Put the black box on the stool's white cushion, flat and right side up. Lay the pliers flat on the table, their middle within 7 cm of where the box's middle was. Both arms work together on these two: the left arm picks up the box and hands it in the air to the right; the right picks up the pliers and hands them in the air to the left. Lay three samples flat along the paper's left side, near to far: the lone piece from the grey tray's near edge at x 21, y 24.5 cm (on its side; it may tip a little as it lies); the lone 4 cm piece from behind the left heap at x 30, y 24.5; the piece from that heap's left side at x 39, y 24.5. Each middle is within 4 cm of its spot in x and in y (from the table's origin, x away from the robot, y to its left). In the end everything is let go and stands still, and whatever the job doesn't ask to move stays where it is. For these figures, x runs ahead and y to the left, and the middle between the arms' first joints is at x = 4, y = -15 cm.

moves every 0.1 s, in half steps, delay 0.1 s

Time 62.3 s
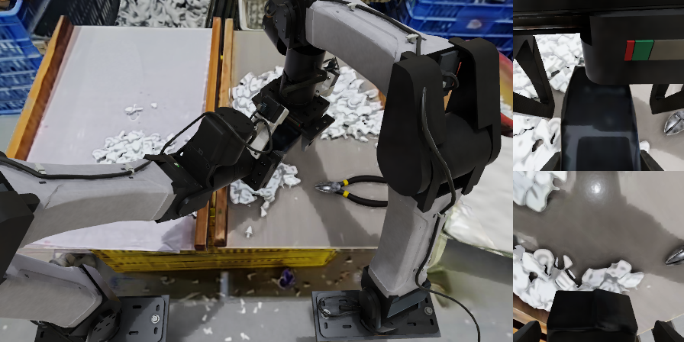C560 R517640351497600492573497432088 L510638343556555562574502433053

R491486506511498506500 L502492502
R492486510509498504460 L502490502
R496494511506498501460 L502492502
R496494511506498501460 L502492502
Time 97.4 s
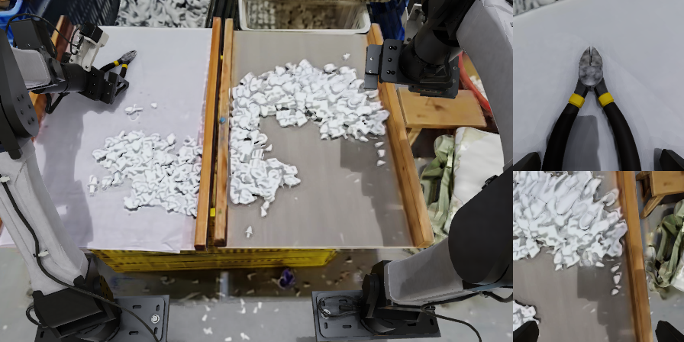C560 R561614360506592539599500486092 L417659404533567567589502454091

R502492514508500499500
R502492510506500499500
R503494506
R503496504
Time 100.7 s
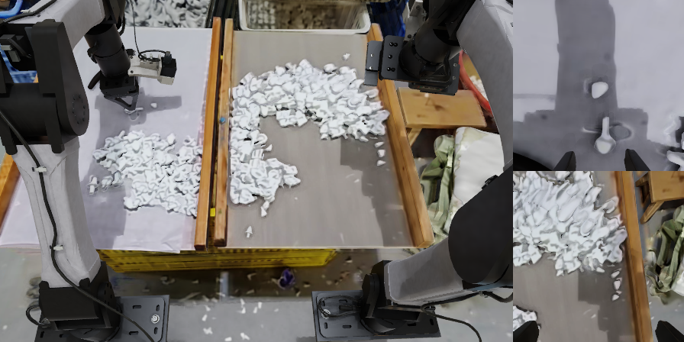C560 R561613361506591541599500486092 L434654382502600502517502402038

L477490488496502509500
L477492488496502509500
L477492488496502509500
L477492488496502509500
L479492485494502509500
L479492485494502509500
L481490485493502507500
L481492485493502507500
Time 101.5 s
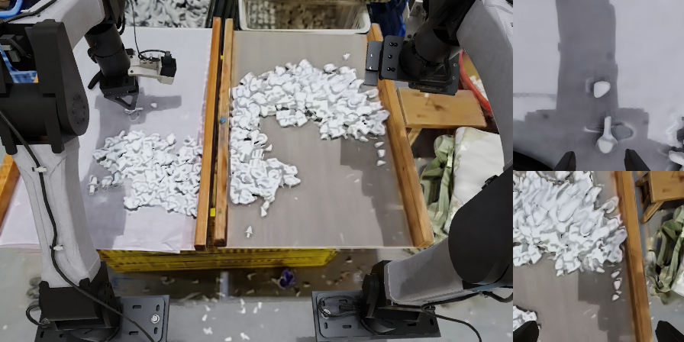C560 R561613361506591542599500486092 L433654382501600502517502402038

L483492485493502507500
L483492485493502507500
L483492485493502507500
L483490487493502507500
L483492485493502507500
L485492486495502507500
L487492486495502505500
L487492486495502505500
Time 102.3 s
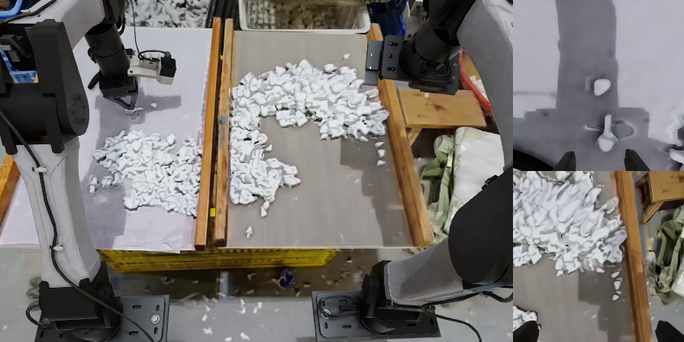C560 R561613361506591542599500486092 L433654382500600502517502402038

L487492486495502505500
L487492486495502505500
L487492486495502505500
L487492486495502505500
L489492486495502505500
L492492487494502503500
L495492493
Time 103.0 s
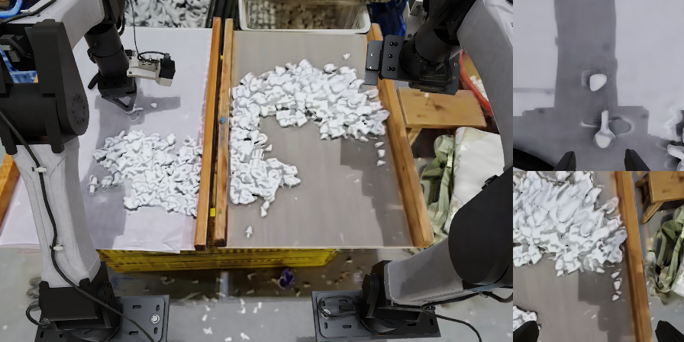C560 R561613361506591542599500486092 L432654381498600501516501401038

L495492495
L496492499
L496492501
L496492501
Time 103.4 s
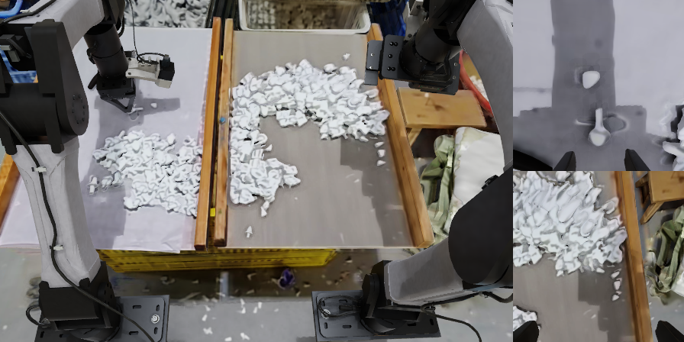C560 R561613361506591542599500486092 L432654380498600499516500401038

L498492500
L492486503508506501500
L489480506516512499500
L491500506512508500500
L496516509510504500500
L501532514508502499500
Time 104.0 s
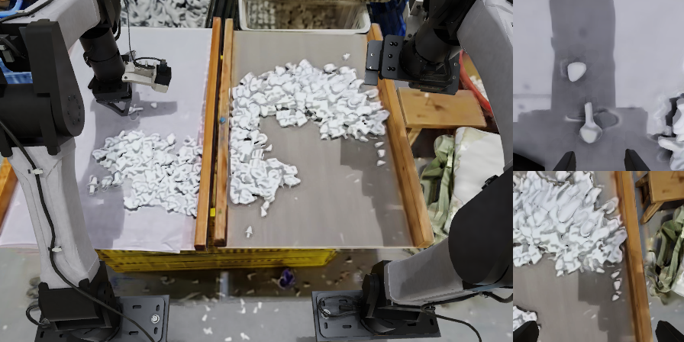C560 R561613361506591542599500486092 L430655378498600499513499401038

L503548508504502499500
L503540506502500498500
L503528506
L505522507
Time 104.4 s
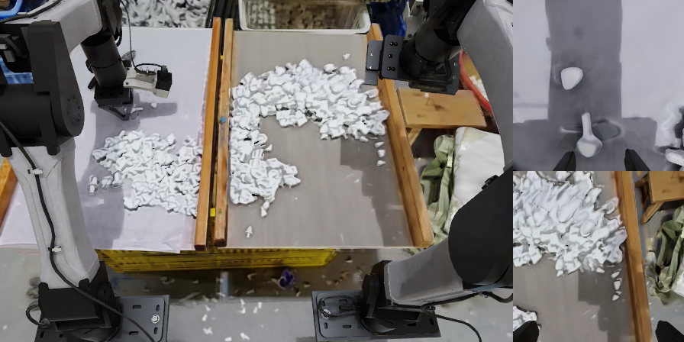C560 R561613361506591542599500486092 L430658378498600500512500401038

L507524505500500500500
L507524505
L507524505
L505524505
L503524504
L503524504
L505524505
L505524505
L505524505
L503524504
L503524506
L505524505
L505524505
L505524503
L510520512
L518514519498498498500
L514528522500496498500
L515540514
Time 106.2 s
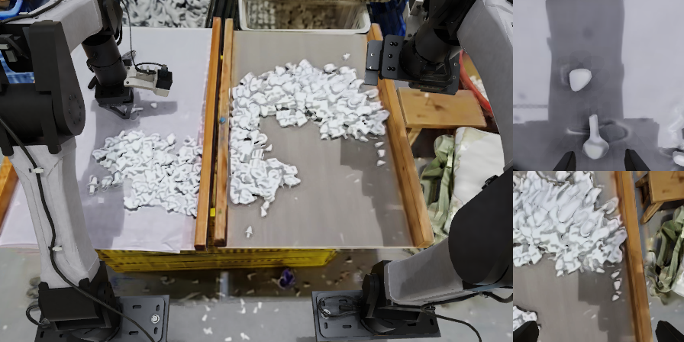C560 R561613361506591542599500486092 L430658380498600501512501401038

L514538501
L514534501
L514532501500498498495
L514530501500498498495
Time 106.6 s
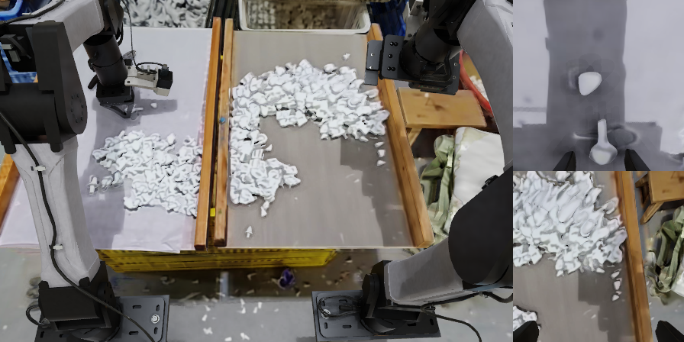C560 R561613361506591542599500486092 L430659380498600500512500401036

L514528501500498498495
L515526505500498498495
L515524505500498498495
L515524505500498498495
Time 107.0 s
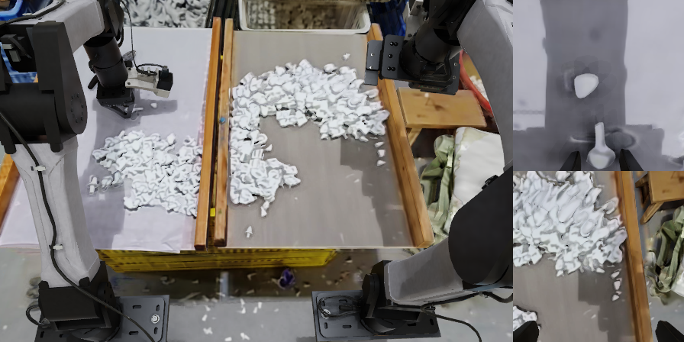C560 R561613361506591542599500486092 L430660380498600500512500401030

L515524503500498498495
L515524505500498498495
L515524503500498498495
L515524505500498498495
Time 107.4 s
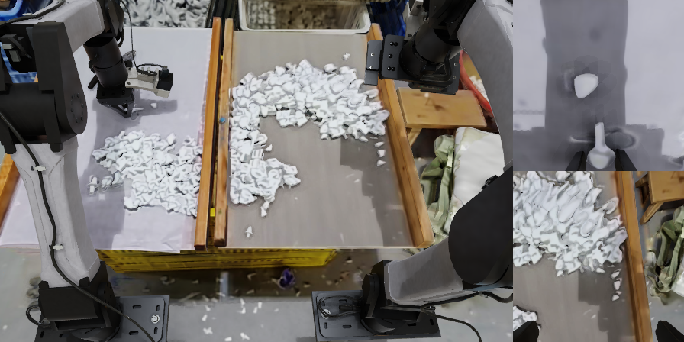C560 R561613361506591542599500486092 L430660380498600500512500401023

L515524505500498498495
L515524505500498498495
L515524505500498498495
L515524505500498498495
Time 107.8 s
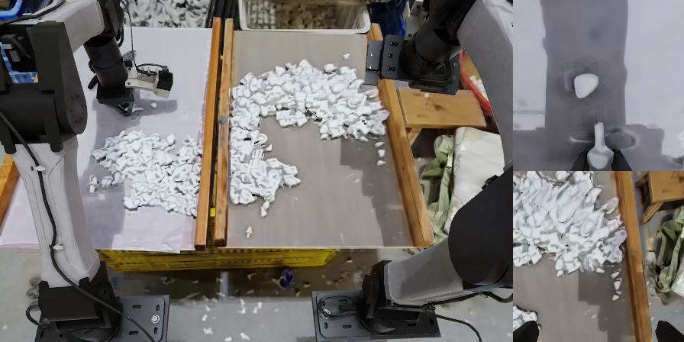C560 R561613361506591542599500486092 L430660380498600500512500401018

L513524504500498498495
L512460490500498498508
L510394474498500498500
L510368476500502498500
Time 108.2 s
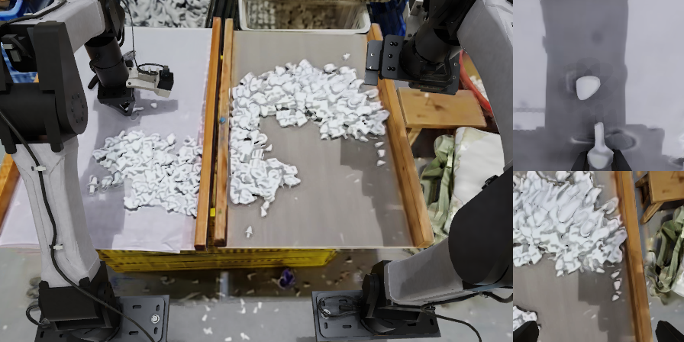C560 R561613361506591542599500486092 L430660380498600499513500401018

L505348481506502499500
L501378486508502499500
L501418486508500499500
L498474486500500498500
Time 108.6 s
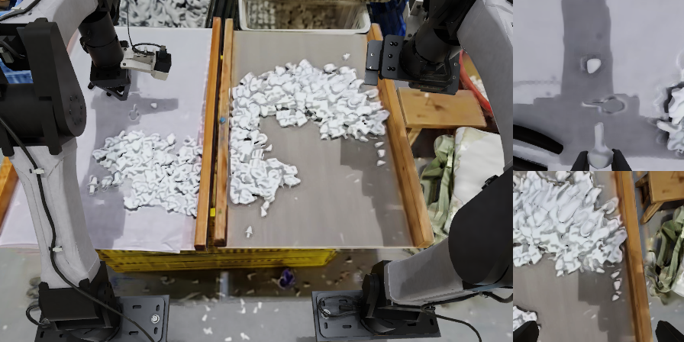C560 R561613361506591542599500486092 L431647380498600502512502401018

L492510487496498499500
L492510487
L494506489
L493500495
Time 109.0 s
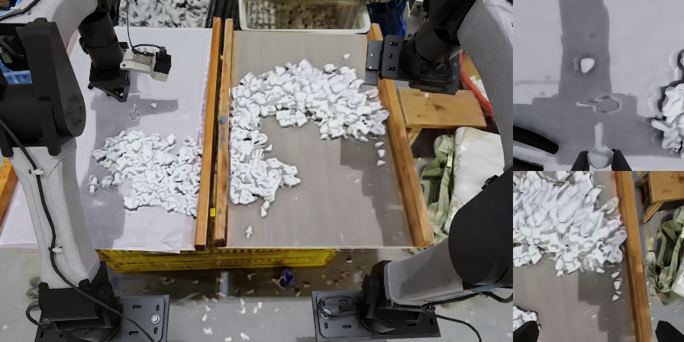C560 R561613361506591542599500486092 L431647379498600500513500401018

L493498497
L491498497
L493496497
L493496497
L493496497
L491496497
L493496497
L496496499
L496496499
L496496499
L469480475508496501500
L443464453516494499500
L411458414516488499500
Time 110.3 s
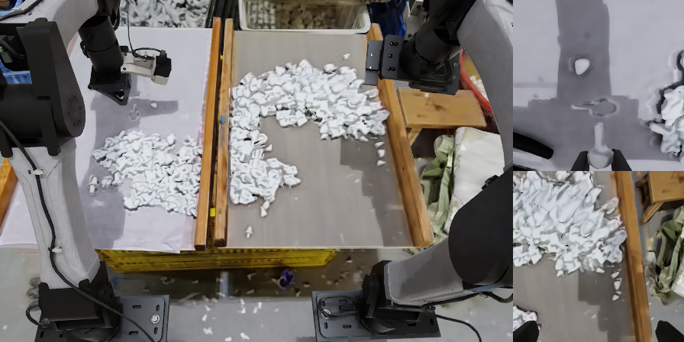C560 R561613361506591542599500486092 L430650376498600497513498401018

L391442404523484502500
L390448396523484502500
L397464390516488501500
L401478392513490502500
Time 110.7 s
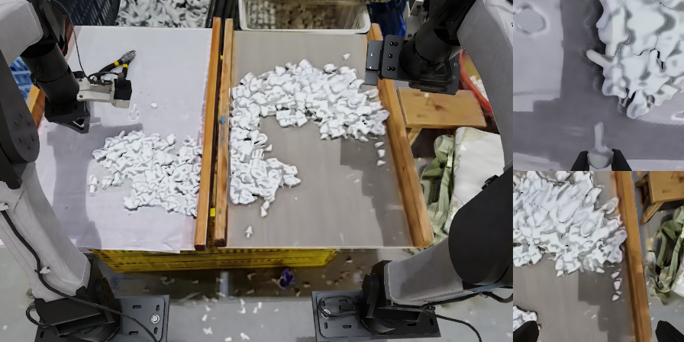C560 R561613361506591542599500486092 L414647356498600499526499404018

L403482391513490502500
L412488406513490504500
L419494421515492505500
L450522460511498504500
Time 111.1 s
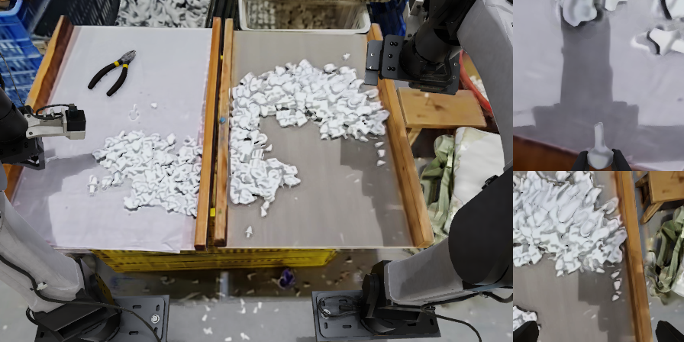C560 R561613361506591542599500486092 L396649335498600498540499408018

L477548488508502501500
L495544505506506501500
L500538510506506499500
L501528508504506499500
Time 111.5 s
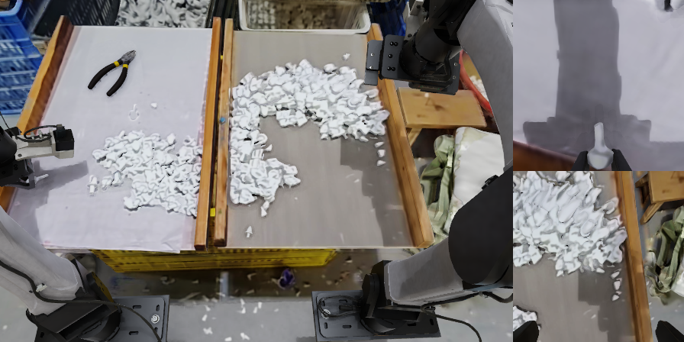C560 R561613361506591542599500486092 L394656331498600498541499409018

L503524506504506499500
L505514503504506499500
L506506501502506498500
L505498503502504500515
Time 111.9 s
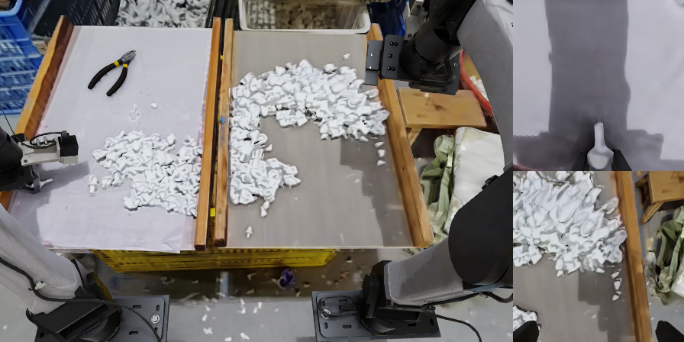C560 R561613361506591542599500486092 L394660331498600499541499409018

L505496505502504500515
L505496505502504500509
L503496504
L503496504
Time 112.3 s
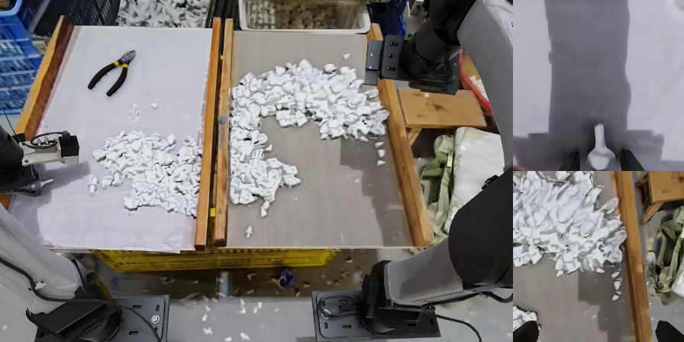C560 R561613361506591542599500486092 L394660331498600499541499409032

L503496504
L503496504
L503496504
L503496504
L503496504
L502496502
L500496502
L500496502
L500496502
L500496502
L513442496500506498500
L526388489499508496500
L574380483499528496509
L618392477500548498509
L649448481502560498516
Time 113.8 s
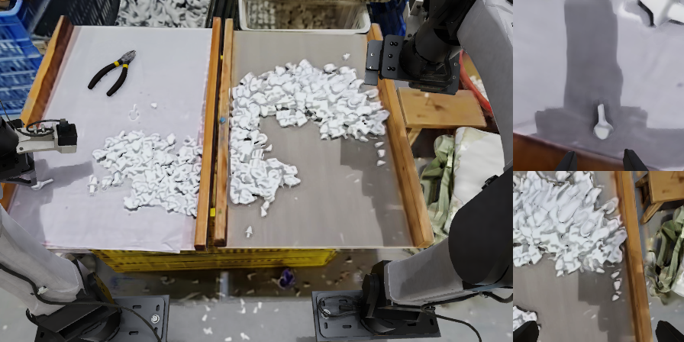C560 R561613361506591542599500486092 L398649333497600502533503406038

L648494490502560500512
L603536488500538498508
L558552494502518498500
L518532499504504499500
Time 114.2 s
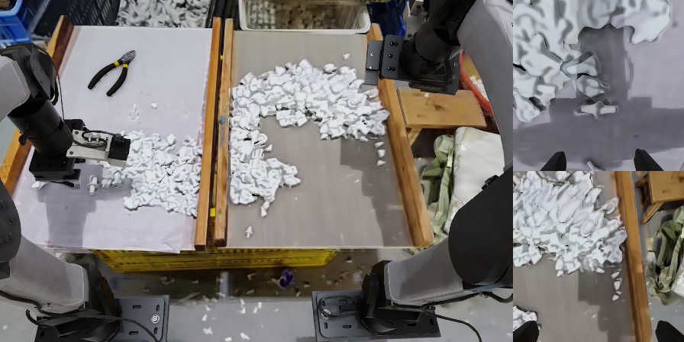C560 R561613361506591542599500486092 L421649331498600500502501400053

L502510502504496499500
L497500505
L496504499500496498500
L496502499
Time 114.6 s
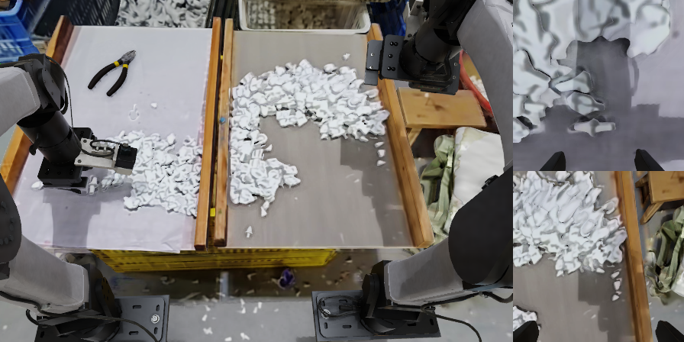C560 R561613361506591542599500486092 L421652331498600501501501400053

L498502498
hold
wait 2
L501514508502494500506
L509528517504494499506
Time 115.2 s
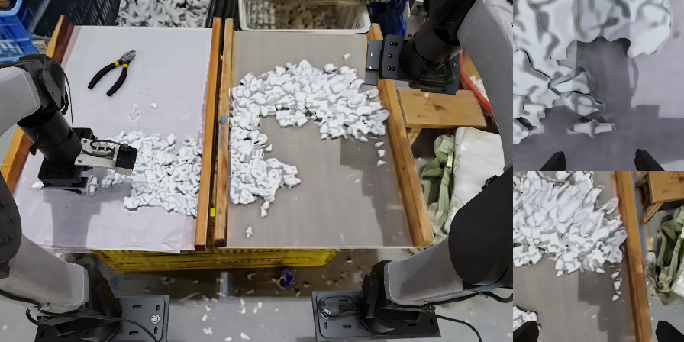C560 R561613361506591542599500486092 L421652331498600500501500400055

L509534515504494499500
L508536509
L505530507
L503530506
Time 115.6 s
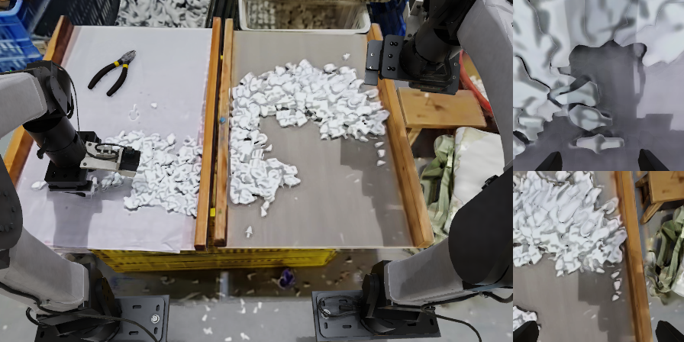C560 R561613361506591542599500486092 L422657332498600501502501400059

L505530503502498498500
L506530499
L506520497500498498500
L508512497
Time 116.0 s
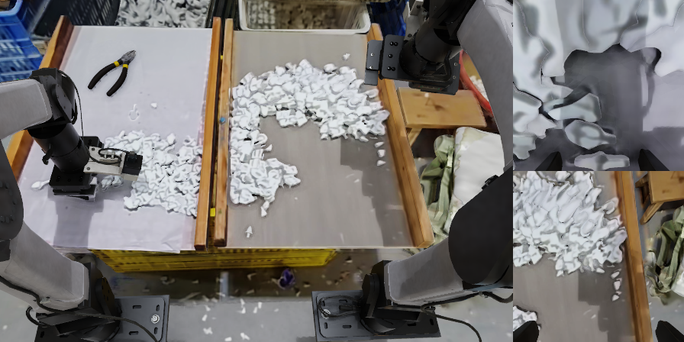C560 R561613361506591542599500486092 L422660332498600501502501400059

L507512495498498498495
L507512495500498498495
L506512497500498498495
L506512497500498498495
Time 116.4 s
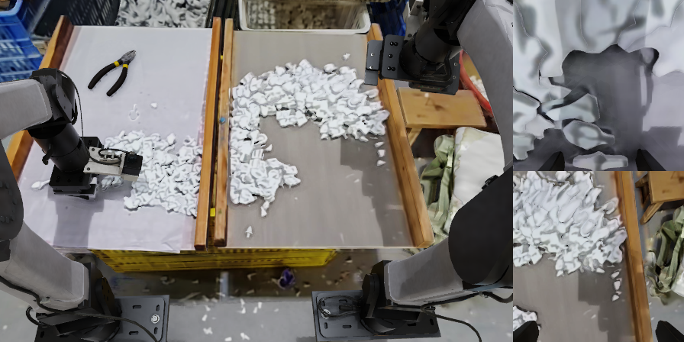C560 R561613361506591542599500486092 L422660332498600500502501400055

L506512499500498498495
L506512499500498498495
L506512499500498498495
L506512499500498498495
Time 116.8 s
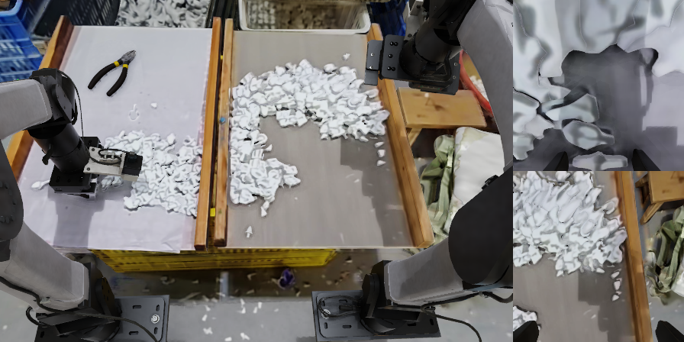C560 R561613361506591542599500486092 L422660332498600500502500400047

L506512499500498498495
L506512499500498498495
L506512497500498498495
L506512497500498498495
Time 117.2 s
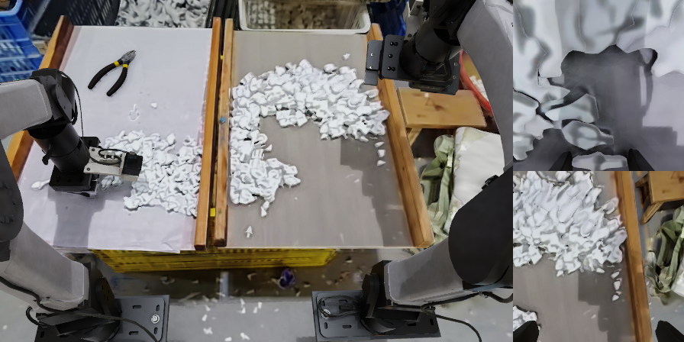C560 R561613361506591542599500486092 L422660332498600500502500400042

L506512497500498498495
L506510497500498498495
L506510497500498498495
L506510497500498498495
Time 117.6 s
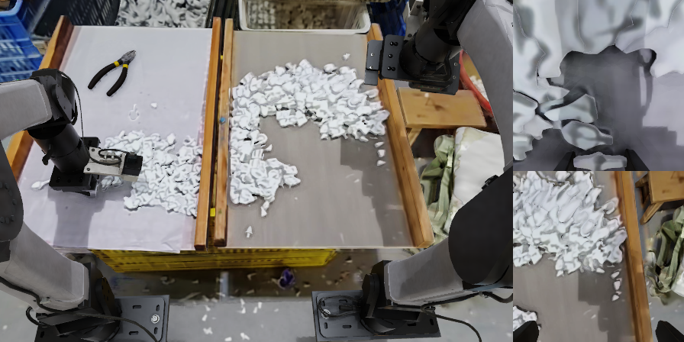C560 R561613361506591542599500486092 L422660332498600500502500400037

L506510497500498498495
L506510497500498498508
L508462488495498497500
L510414478493498495500
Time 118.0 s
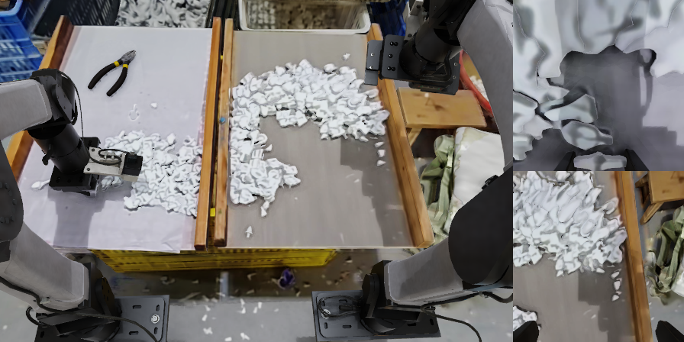C560 R561613361506591542599500486092 L422660332498600500502500400037

L509390484495498497500
L505376495502498500500
L505414493504498499500
L506452489500498500500
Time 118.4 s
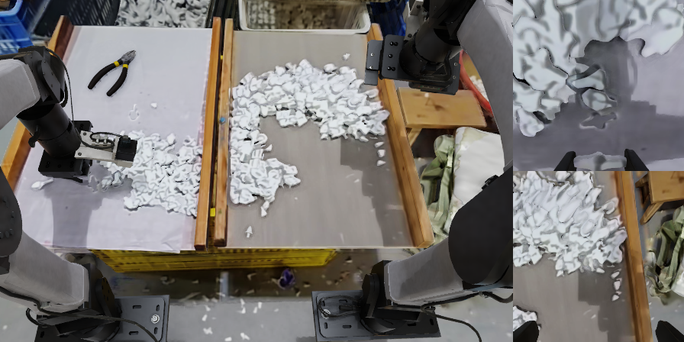C560 R561613361506591542599500486092 L422649334498600502502502400037

L505488481
L501504484494498499500
L501504484
L500500488
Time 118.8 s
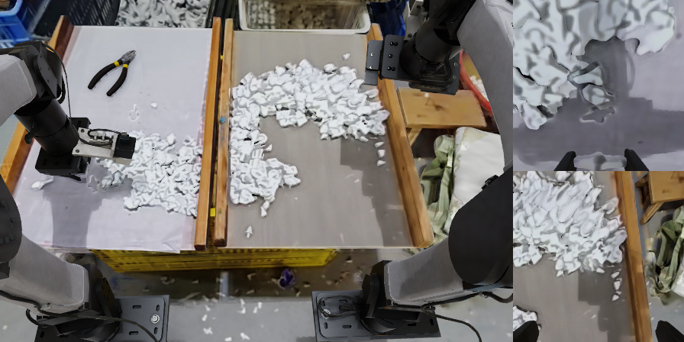C560 R561613361506591542599500486092 L422648333498600502502502400037

L498496490
L499494492
L499494492
L499494492
L499494492
L499494492
L499494492
L499494492
L499494492
L501494492
L501494494
L501494496
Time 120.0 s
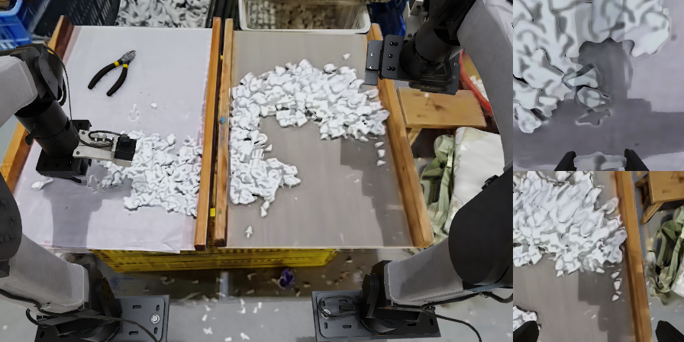C560 R561613361506591542599500486092 L422648332499600500502500400037

L500494498
L500494498
L500494498
L500494498
L500494498
L500494498
L500494498
L500496500
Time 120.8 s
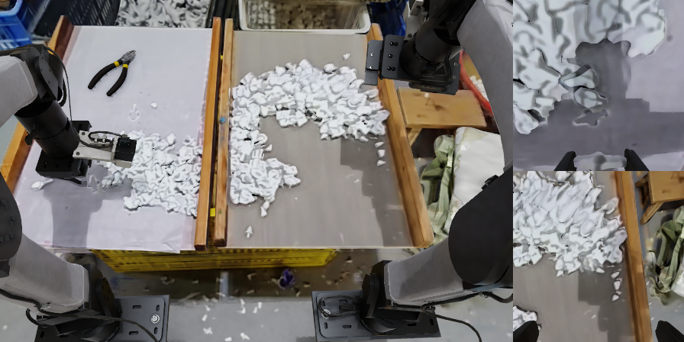C560 R561613361506591542599500486092 L422648332499600499502499400037

L498496502
L498496502
L498496502
L467486530502470502500
L435478558502440500500
L399480591500412500500
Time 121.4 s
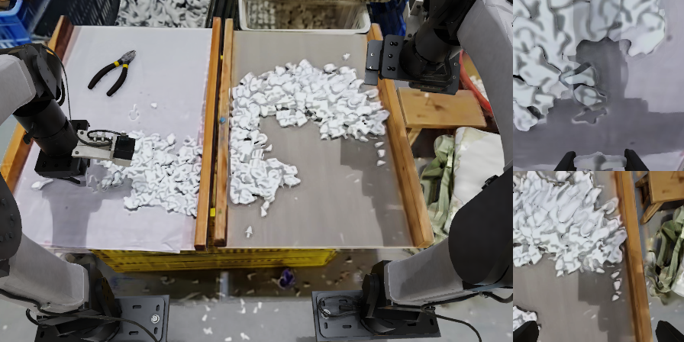C560 R561613361506591542599500486092 L420647333499600499509499400037

L382494602496398499500
L389514597495408497500
L399524591498418498500
L436552562502450500500
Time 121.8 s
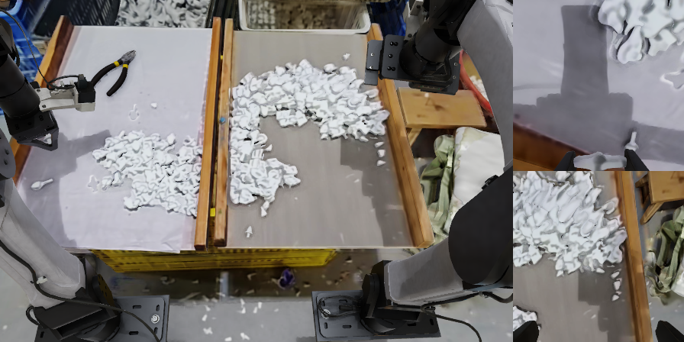C560 R561613361506591542599500486092 L401645350498600500553501415037

L466576539504476501500
L491574516502494502500
L493568516
L491558518
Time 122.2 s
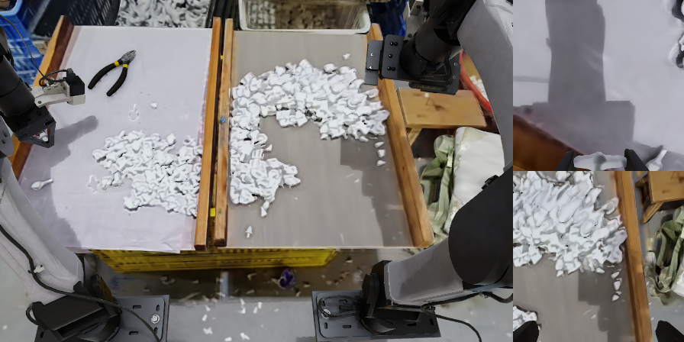C560 R561613361506591542599500486092 L397652353499600498565500424037

L491556518504500501500
L493546516
L494536513
L496528511500502500515
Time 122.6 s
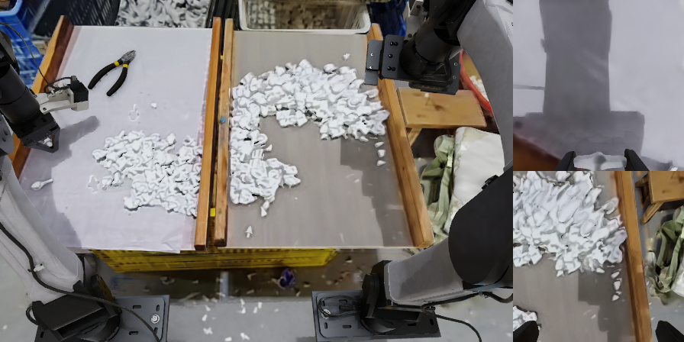C560 R561613361506591542599500486092 L397656354499600499565500424037

L498526511500504500515
L498526511500504502509
L496526511
L496526509
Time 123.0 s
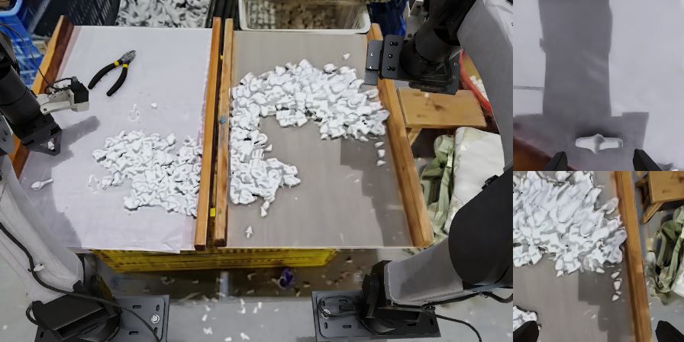C560 R561613361506591542599500486092 L397656354499600499565500424051

L496526509
L496526509
L496526509
L496524509
L496522509
L497516507
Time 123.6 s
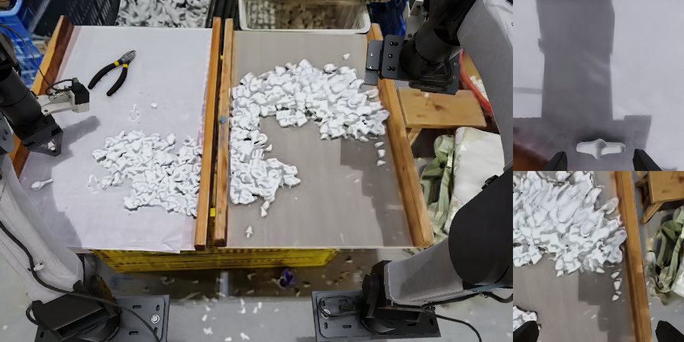C560 R561613361506591542599500486092 L396657354499600499565500424051

L497510507
L497510507
L497510505
L497510505
L499510504
L499510504
L499510504
L499510504
L499510504
L498508502
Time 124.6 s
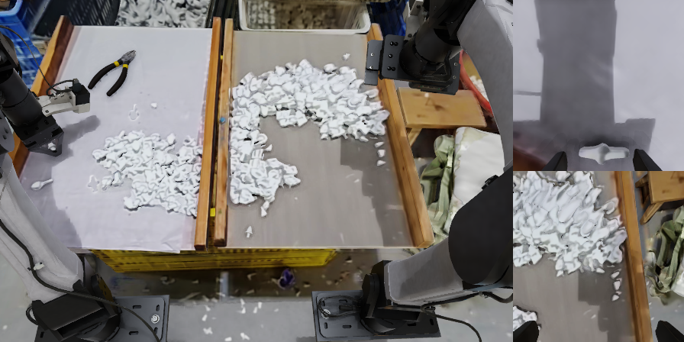C560 R561613361506591542599500486092 L396658354498600499565500424051

L498506502
L498506502
L498506502
L498506502
L498506502
L498506502
hold
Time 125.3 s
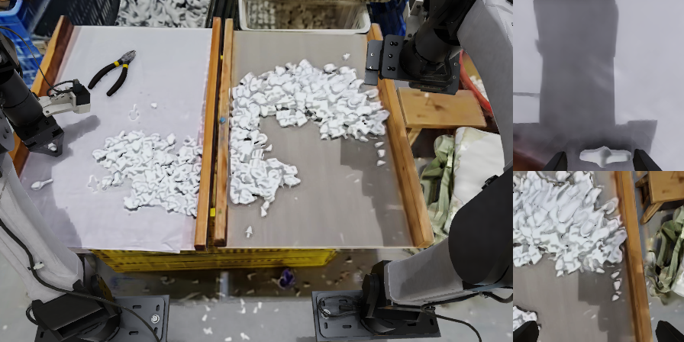C560 R561613361506591542599500486092 L396659355498600499564500424051

hold
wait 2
L508440490498500498500
L515380481498496498500
L551358466498484498500
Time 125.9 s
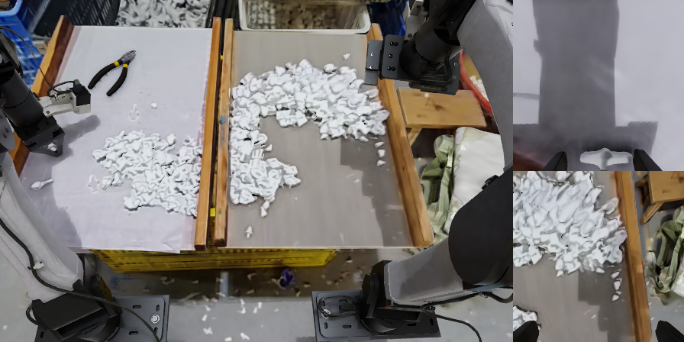C560 R561613361506591542599500486092 L396658354499600498564499423051

L583352455502474500500
L624394445506462501500
L644446442510454500500
L654484428504448497495
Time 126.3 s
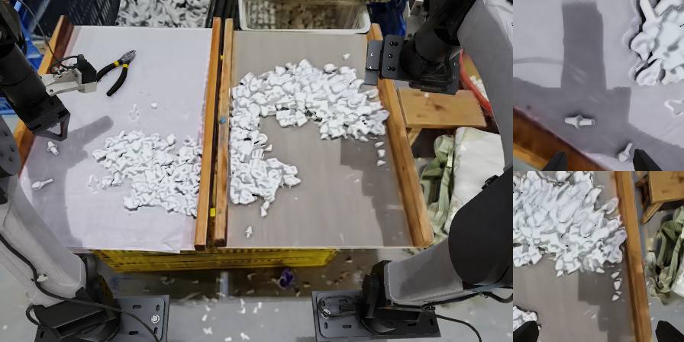C560 R561613361506591542599500486092 L413641349498600501570502429051

L646490433506446497495
L640482444510444498495
L639476447512442500500
L641476446512440498495
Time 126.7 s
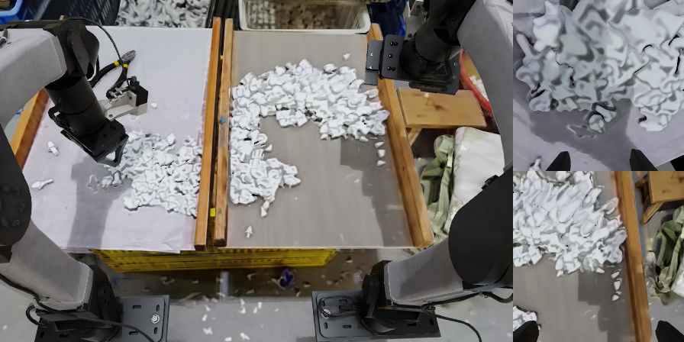C560 R561613361506591542599500486092 L439643336498600497580500440045

L640480444512438498495
L640482442509438496495
L642482442509438496500
L647478449509438494500
